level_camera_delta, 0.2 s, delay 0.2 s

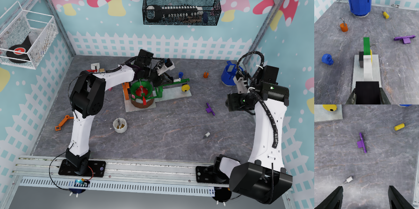R 325 615 420, -5 87 49, 100 0 10, 59. L 70 710 631, 83 53 16, 19 0 -98, 26. Camera 845, 1 83 56, 100 -1 0

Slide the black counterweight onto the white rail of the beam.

R500500500500500500501 L508500501499500500474
